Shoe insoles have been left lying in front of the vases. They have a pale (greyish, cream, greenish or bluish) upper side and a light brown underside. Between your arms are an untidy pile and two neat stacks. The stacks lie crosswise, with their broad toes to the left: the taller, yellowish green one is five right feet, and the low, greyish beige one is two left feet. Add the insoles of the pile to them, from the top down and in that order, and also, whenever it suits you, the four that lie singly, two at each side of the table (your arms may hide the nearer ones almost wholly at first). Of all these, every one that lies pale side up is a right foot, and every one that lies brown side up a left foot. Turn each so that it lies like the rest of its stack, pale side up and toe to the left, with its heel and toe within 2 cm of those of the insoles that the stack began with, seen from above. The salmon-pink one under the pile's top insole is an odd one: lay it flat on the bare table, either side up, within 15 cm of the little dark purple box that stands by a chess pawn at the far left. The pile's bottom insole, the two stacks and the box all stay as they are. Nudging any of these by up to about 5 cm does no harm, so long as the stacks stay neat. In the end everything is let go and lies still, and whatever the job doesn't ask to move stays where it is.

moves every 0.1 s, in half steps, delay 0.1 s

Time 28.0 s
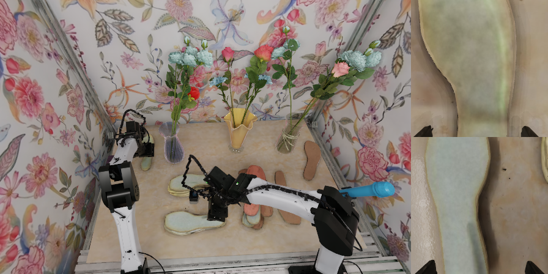C549 R500698331456590504508500600073 L416715409497591541600499508073

R673456570493580483500 L504524485493504500500
R672460568493582483500 L504524485493504500500
R672462568494582484500 L503522486493504500500
R672462568494584487500 L502514492494504499500
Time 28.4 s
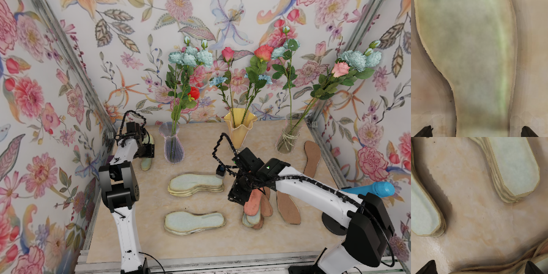C549 R524687345463591519546500589072 L417717408498592540600500507073

R672466568494584487500 L502508496
R672466568495584489500 L502502496
R667462571498584489500
R665456575502584492500 L499496498
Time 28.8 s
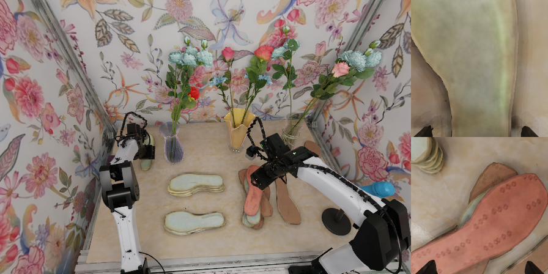C549 R551683357478593528579500561072 L417719407499592538600499505073

R665460575502584492500 L500496500
R665472575502584492500 L498496501
R668490576497584492500 L498494501
R667498574496584491500 L498494504
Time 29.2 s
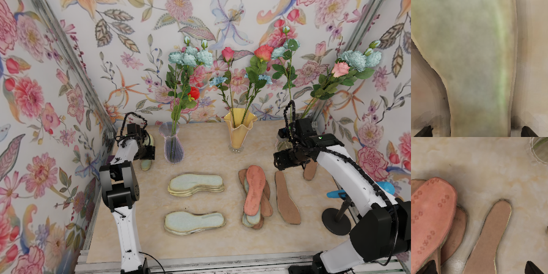C549 R576676370492592538597499523072 L417719406499593538600499505073

R668502576497586492500 L498494504
R668502576499586491500 L498494504
R661506569502582492500 L501494504
R652510560501578490500 L499496503
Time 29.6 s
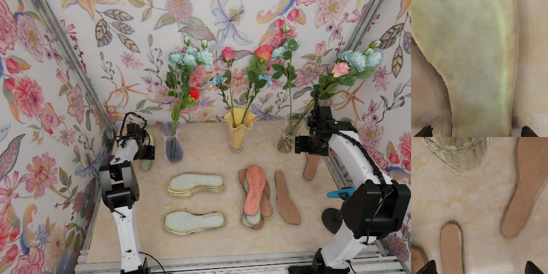C549 R601676384509592537598498481072 L417719406499593538600499505073

R617512540499562491500 L499496503
R589510525499548491500
R552506506497530492500
R531502499496518493500
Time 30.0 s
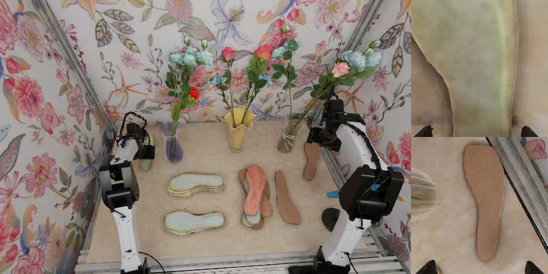C549 R618678392521592534589497454072 L417718407499593538600499505073

R521502496497512495500
R519502497497510495500
R519506497496510493500
R519506497496508493500
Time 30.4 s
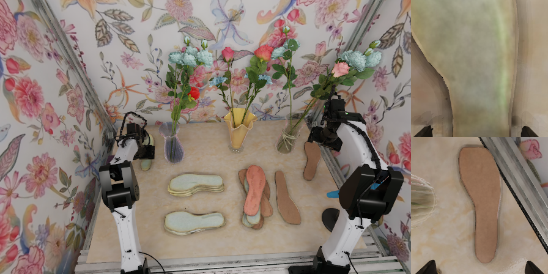C549 R619678392522592534587497451072 L417718407499592538600499505073

R517506496497506495500
R512502497498504497500
R506500498
hold
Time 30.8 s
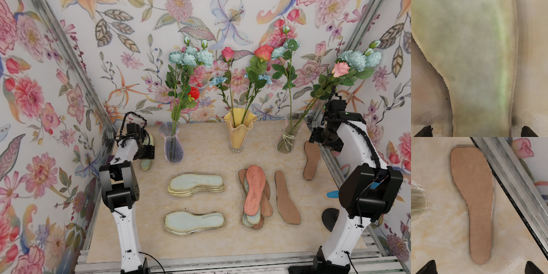C549 R621678391525592531586494449072 L417718407499592538600499505073

hold
hold
hold
R502506532514498500500 L500504500501500502481
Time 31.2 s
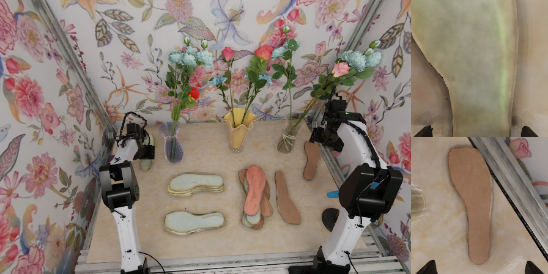C549 R621678391526592531585494448072 L417718407499592538600499505073

R506514563527498501500 L500506500501500502481
R511564567528498503500 L500506500501500502470
R512616554521498506500 L501508497500500500479
R510662519507500510500 L501508497498500501484
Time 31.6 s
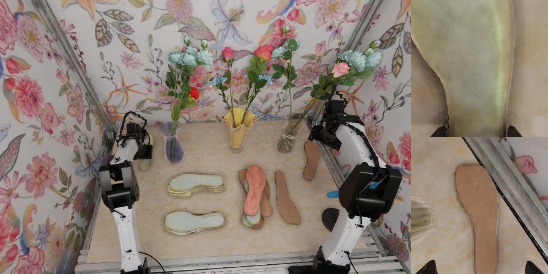C549 R622682397526588539585497448072 L417718407499592539600499505051

R510672501502500511500 L501508497498500501484
R502648489501500509500 L501498497498500501484
R497622485500500507500 L502488496
R494578494503498505500 L507464478498494501490
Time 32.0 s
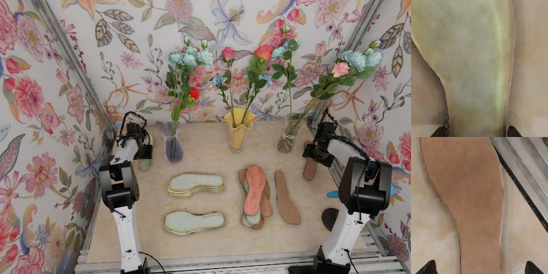C549 R624710392523592532584497447072 L417718407499592539600499505051

R494552499503498505500 L512442461497490499490
R495528503505498504500 L525432419497480499490
R494516502505498504500 L533424387500472500490
R493514497 L536448385504468502490
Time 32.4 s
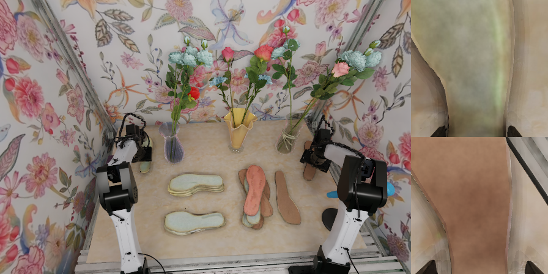C549 R624717392523592532584498447072 L418716398498594535599498510051

R494514494 L533470409512470504490
R494512494 L520504453513476506490
R494512494 L506528479512482504490
R494510494 L496520508512488504490
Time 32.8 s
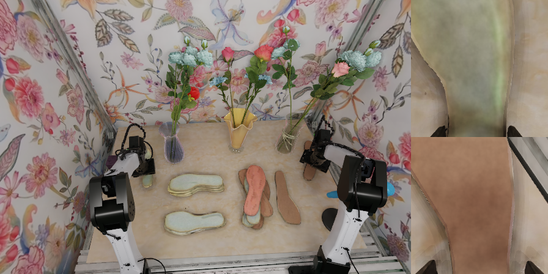C549 R624718392522592533585499447072 L424715380495594533598498521051

R496504498 L496510515512490504490
L497504507505494504490
L498500504502494503490
hold
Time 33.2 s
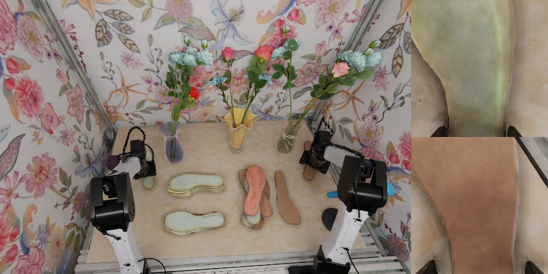C549 R623719392521592533585500447072 L424717382493593537597497524051

hold
hold
L498498501501498504523
L500498500499498503523
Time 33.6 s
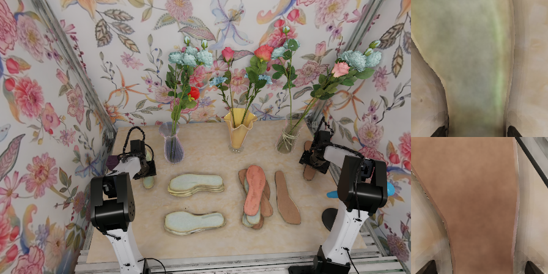C549 R623719392521592533585500447072 L424717382492593537597498525053

L501500502501498502517
hold
hold
hold
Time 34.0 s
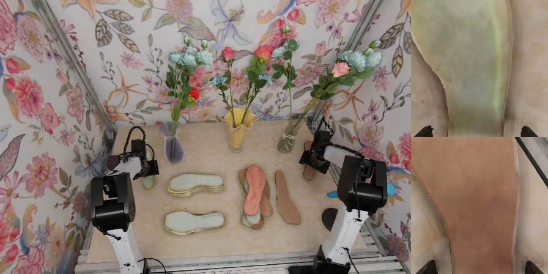C549 R623719392521592533585500447072 L424717382491592538597499526072

L502498482489502498500
L505494468478502496500
L505488468467504493500
L502478477461504492500
